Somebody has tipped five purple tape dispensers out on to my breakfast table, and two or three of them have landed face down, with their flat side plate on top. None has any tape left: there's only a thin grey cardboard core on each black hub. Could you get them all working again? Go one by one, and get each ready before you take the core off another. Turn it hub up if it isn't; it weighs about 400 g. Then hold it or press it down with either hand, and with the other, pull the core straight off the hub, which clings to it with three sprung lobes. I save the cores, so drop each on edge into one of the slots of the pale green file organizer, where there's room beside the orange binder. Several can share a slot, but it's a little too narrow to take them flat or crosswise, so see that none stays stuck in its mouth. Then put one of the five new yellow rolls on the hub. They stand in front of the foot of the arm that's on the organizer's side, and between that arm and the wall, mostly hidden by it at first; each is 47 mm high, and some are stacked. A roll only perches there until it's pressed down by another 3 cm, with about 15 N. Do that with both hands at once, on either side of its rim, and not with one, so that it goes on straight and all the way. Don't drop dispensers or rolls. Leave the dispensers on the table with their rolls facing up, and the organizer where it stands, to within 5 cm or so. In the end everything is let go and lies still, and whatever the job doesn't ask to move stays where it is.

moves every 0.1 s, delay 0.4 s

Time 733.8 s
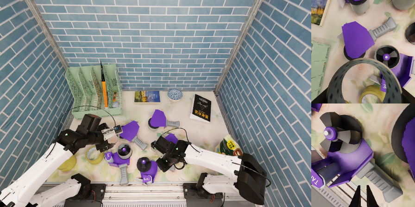C550 R511701311473596502569518570005 L440674343526584547540535415080

R493484496511476492500 L434497549507493527490
R493484496511477492500 L435496553508493527490
R493484496511477492500 L435495556508492527490
R493484496511477492500 L437494559509491526490
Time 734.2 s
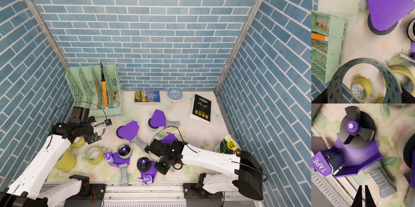C550 R509697308479598504550507586005 L419674354501586551538547420080

R493484496511476492500 L438493561510490526490
R493485495512476492500 L439493563510489526490
R493485495512476493500 L440493565510488527490
R492485495512476493500 L442494567511488527490
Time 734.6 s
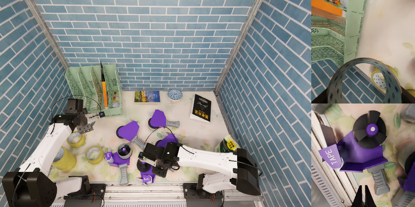C550 R506694305485599508528497596005 L401674370477580555532560426080

R491485496511477493500 L444494567511487527490
R491488496511478493500 L448495566511487526490
R491490496511479493500 L451496567511486526490
R494495497510481494500 L458498559510487524490
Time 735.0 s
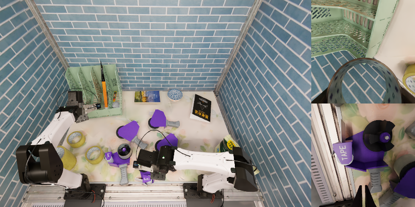C550 R503691302489599513502488599005 L386675390456569558523571433080

R494497500509484495500 L464501551509487522490
R496498502507488496500 L473503534507489517490
R497499503506491497500 L480503524506491514490
R497497503505494499500 L486501511504493509490
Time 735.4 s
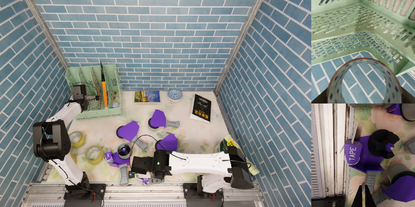C550 R500690299491598518479481596005 L374677412437551558511580441080

R497496503504496500500 L490500505503494507490
R498496502504498500500 L492500501502495505490
R498496502503498500500 L493502500501496503490
R498496502503499500500 L494505500500497503490
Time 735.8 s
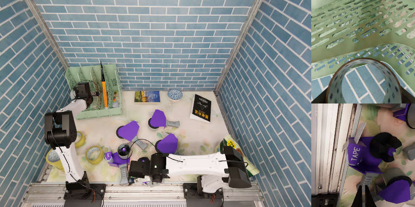C550 R500691299493598520469478593005 L369679421428540556504584446080

R498496502503499500500 L494506500500497502490
R498496502 L496507500500498502490
R498497501 L497506500
R498497501 L499503499
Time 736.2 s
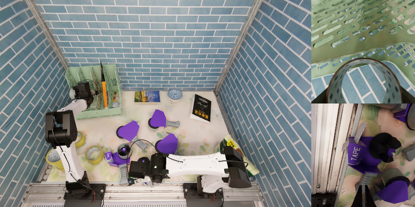C550 R500690299493597521467478592005 L368677422426537556503585448080

R499498500 L499502499
L500502499
L500503499
L500504498
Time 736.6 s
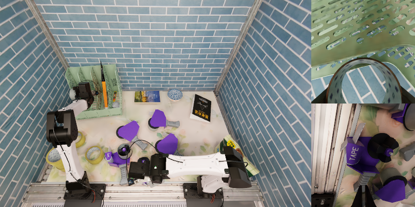C550 R500690300493597523467476591005 L367678422424535555503586448080

L500503498
L500504499498500500514
L500503499498500500511
L500503498499500500509
L500503499
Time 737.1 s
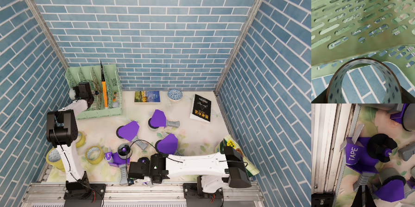C550 R499689300493597524467475591005 L367678422424535555502586449080

L500503499
hold
hold
hold
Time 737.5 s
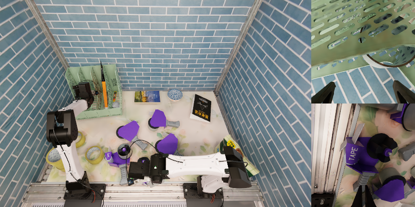C550 R499689300493597524467475591005 L367678422424535555502586448090

L501497492
L502492485
L504483471498500497460
L506465461499500495460
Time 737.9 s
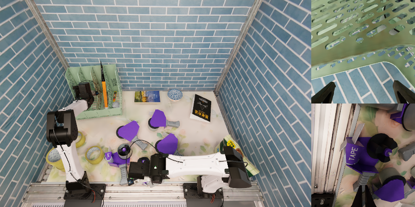C550 R499689300493597524467475591005 L367678422424535555502586448090

L506454446496501488474
L507458435492501481494
L506475425485502476500
L507493419480502473500
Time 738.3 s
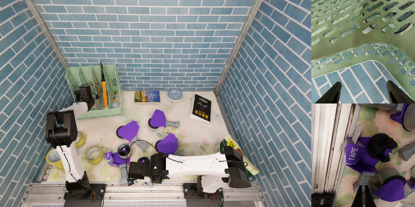C550 R499689300493597524467475591005 L368681415425541552504581442051

L510506416476503471500
L514508415475504469500
L516503414476504469500
L518497415478504469500
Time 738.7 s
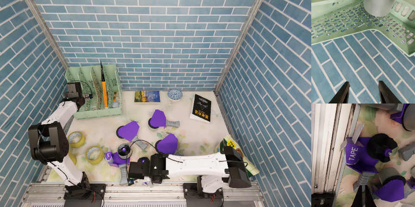C550 R499689300493597524467475591005 L367667396433555549516576437045

L520495414479505470500
L522496413479506470500
L524499414479507469500
L526500415479507469500
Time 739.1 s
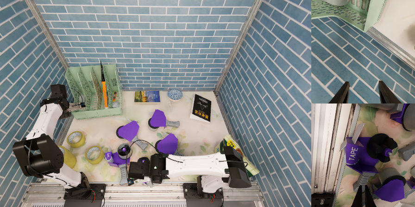C550 R499689300493597524467475591005 L366669372451581532534552422045

L527503425482507471500
L528506434484508474500
L526508454489508479500
L524510469492507483500
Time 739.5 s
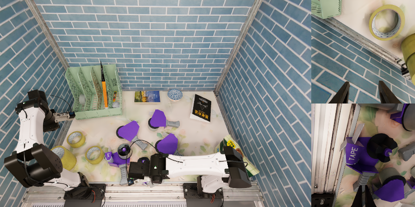C550 R499689300493597524467475591005 L366669347474596514545524414045

L523507481495506487500
L519502488497504490500
L516499491498502492500
L515498492499501493500
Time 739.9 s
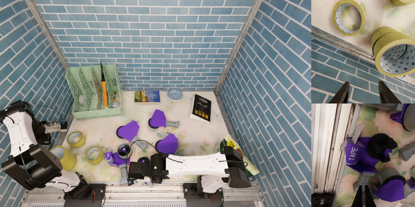C550 R499689300493597524467475591005 L368673332492600501545505411045

L514498492499501494500
L514498492498500494500
L512498492498500495500
L509498493499500496500
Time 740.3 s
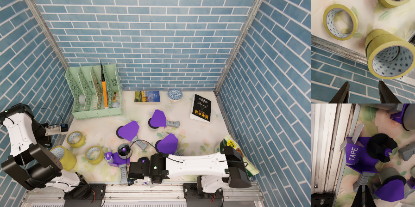C550 R499689300493597524467475591005 L369674332495600500543503410045

L506498496
L503498498
L501498499
hold
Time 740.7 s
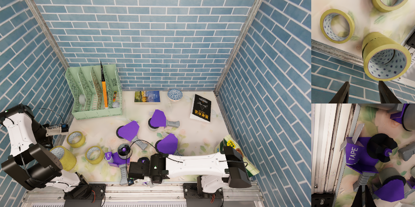C550 R499689300493597524467475591005 L372674330500600499542499409045

hold
hold
L499504501
L498509501
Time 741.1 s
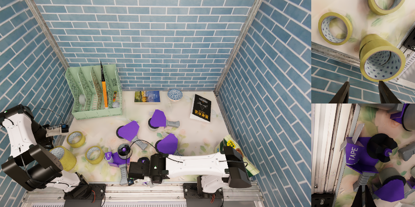C550 R499689300493597524467475591005 L373673329501600499542499409045

L497517502
L495521504
L493522505502500502500
L492521506503500503500
L492519507503500504500
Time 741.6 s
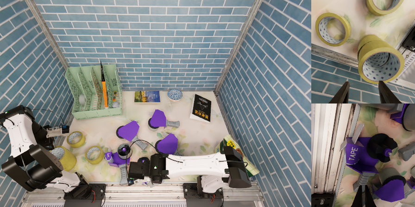C550 R499689300493597524467475591005 L374676328502600497542496409045

L493517507503500504500
L493515507503500503500
L493514507503500503500
L494509506503500503500
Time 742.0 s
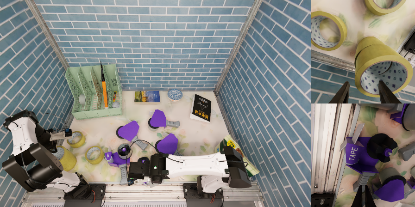C550 R499689300493597524467475591005 L374684328503600496542495409045

L494505506503500503500
L494501506502500503460
L495499505502500502460
L496499504502500502476
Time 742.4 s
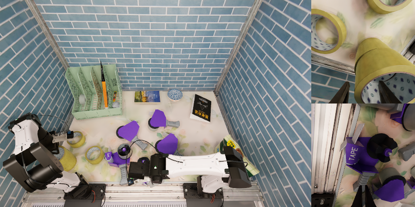C550 R499689300493597524467475591005 L374688328503600497542496409045

L497500503501500502491
L497500502501500501492
L498500501500500501492
L499500500500500501492
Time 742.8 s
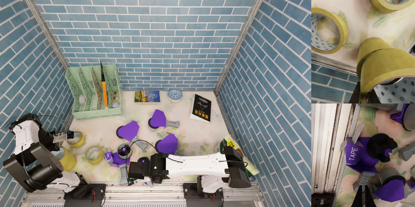C550 R499689300493597524467475591005 L373689329502600498542498409008

L499492500
L499483500
L501473500
L502465501
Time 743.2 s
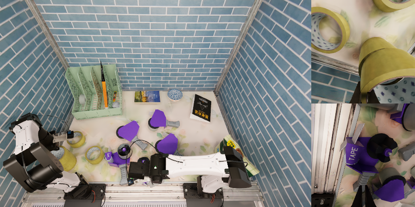C550 R499689300493597524467475591005 L372689329501600499542499409008

L521469504
L539475506
L561484508497499498493
L569488508498497498493
L573494505498494499493
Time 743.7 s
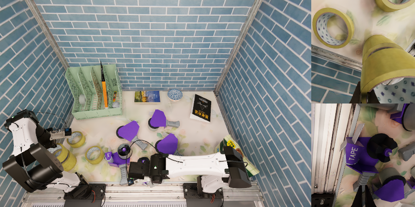C550 R499689300493597524467475591005 L372680331498600502542502409008

L574501500497492499493
L573506497496491499493
L571506496497490499493
L570507495498489500493
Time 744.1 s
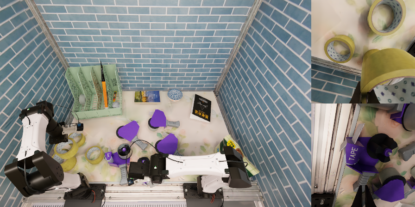C550 R499689300493597524467475591005 L393676337499600502535503406008

L570507494499488500493
L570509493500488501493
L570511493500488501493
L570513492499488501493
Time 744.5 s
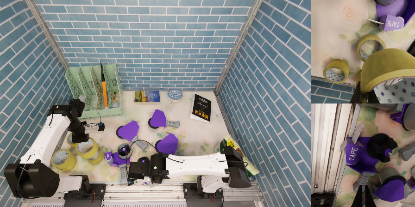C550 R499689300493597524467475591005 L419678336500600499533499406008

L570512493500489500493
L571510492502489499493
L572509491504490498493
L565510489504491498493
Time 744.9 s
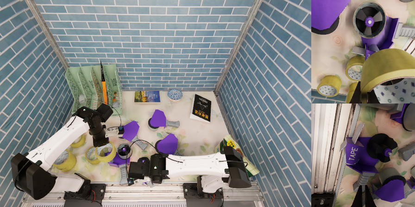C550 R499689300493597524467475591005 L442681331498600497533498406008

L557511489503491498493
L541511494503492498493
L530510498503493498493
L518506502502494498493
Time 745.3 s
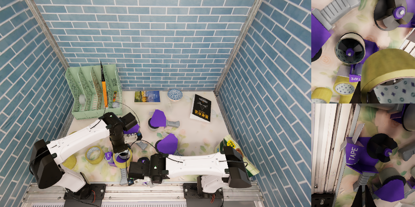C550 R499689300493597524467475591005 L464686325497600497535498406008

L512503504502496498493
L509501503502497498493
L508500503
L507500502
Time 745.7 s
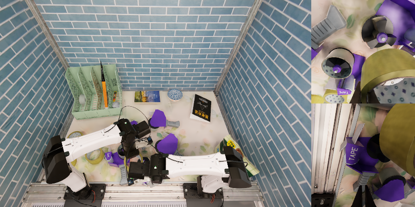C550 R499689300493597524467475591005 L473689322497600498540499408008

L506501502
L505500502
L504500502
L503499502
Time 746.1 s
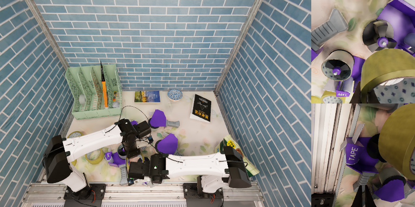C550 R499689300493597524467475591005 L473689323498600498542499409008

L502499502
L501499501
hold
hold
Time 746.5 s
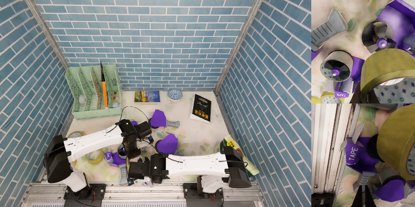C550 R499689300493597524467475591005 L474690322498600498542499409008

hold
L506500504
L513501507501501501493
L520505511
L521509511502500502493
L515508508
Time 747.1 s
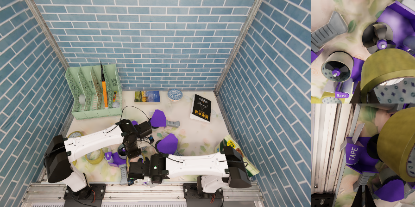C550 R499689300493597524467475591005 L475689323499600499542500409008

L509511505
L506512504502500500493
L504513503
L502512501501500501493
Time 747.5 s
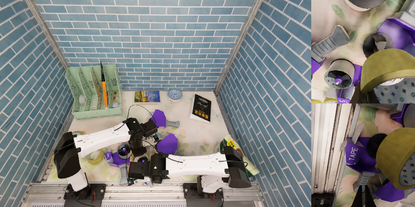C550 R499689300493597524467475591005 L482692326497600500542501409008

L499514500
L496515498
L494516498
L494517497
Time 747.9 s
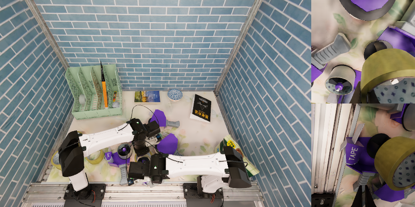C550 R499689300493597524467475591005 L484693328499600503542503409008

L495517498
L495516498
L496512498
L495509498
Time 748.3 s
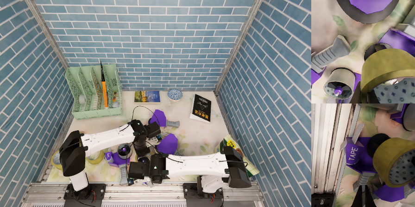C550 R499689300493597524467475591005 L485696328499600503542503409008

L495508498
L495507497
L494508497
L495506497
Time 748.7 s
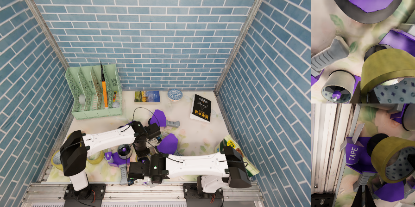C550 R499689300493597524467475591005 L485698328499600503542503409008

L496504498
L498502499
L499500500
hold
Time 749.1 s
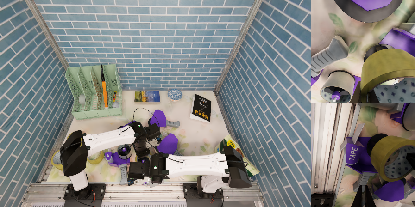C550 R499689300493597524467475591005 L484699327497600502542503409008

hold
hold
L500503500
L500507500
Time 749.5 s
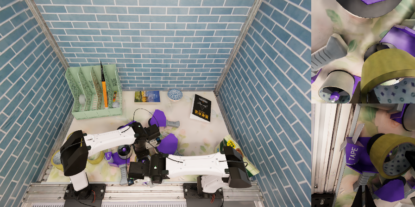C550 R499689300493597524467475591005 L483700327497600502542503409008

L500511500
L500512500
L501508501
L502505501
L501503500
L500503499
L500503499500500501521
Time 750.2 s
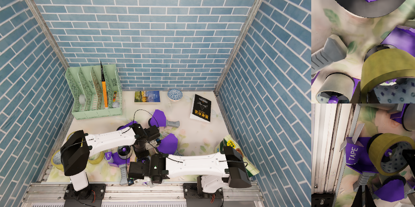C550 R499689300493597524467475591005 L483703328497600503542504409008

L500503499500500501521
L500503499500500501516
hold
hold
hold
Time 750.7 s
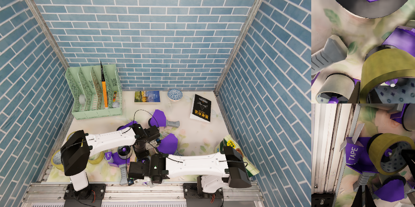C550 R499689300493597524467475591005 L483703328497600503542504409027

L500493500
L499485500
L500473500
L502461501
L502461502497501497500
L500467500494502496500
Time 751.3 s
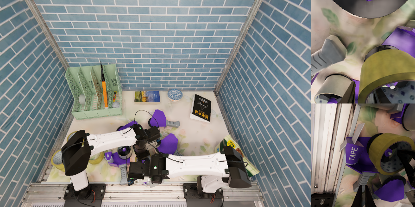C550 R499689300493597524467475591005 L483703327496600503542504409027

R495501505 L497479499487503495500
R490503510 L497487499482505493500
R483505517 L499492500481506492479
R477506522 L501496498481507492479
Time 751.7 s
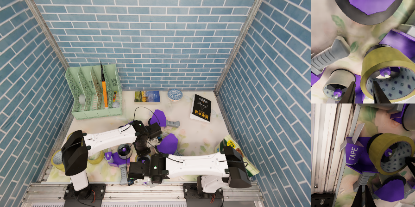C550 R499689300493597524467475591005 L485695328498600502541502409027

R478506520 L503496496485507493490
R481506516 L503493496488506493500
R488503509 L503491497492504495500
R491501505 L502491498495503496500
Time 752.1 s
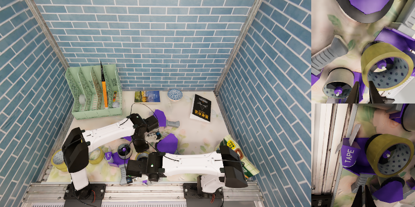C550 R497691303495597524467476591005 L484694329503599486539486409004

R493499503 L502492499497502497500
R495499502 L501493499498501497500
R496500502 L501493500498501498500
R496500502 L501494501
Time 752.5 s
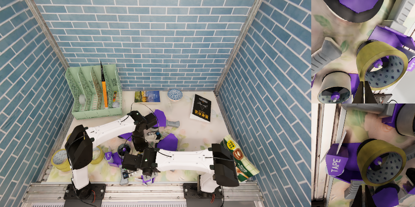C550 R493693307495597524467476591005 L485694328505597477535477409003

R497500502 L500495501
R498500502
hold
hold
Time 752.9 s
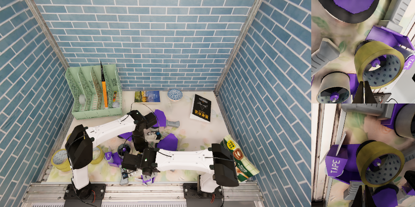C550 R492693307494597524466475591005 L485693328507597476534475409003

hold
hold
R499504500 L499504501
R498508500 L498507501
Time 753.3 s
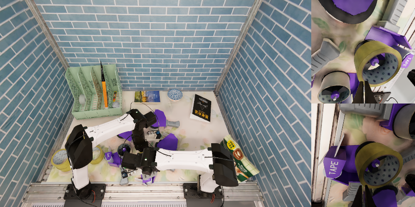C550 R492693307493597524466475591005 L485692328507597475534474409003

R497511500 L497510501
R498514500 L497512501
R501514500 L498512500
R503514499 L500511501
R505514499 L500511501
R505513499 L500510501
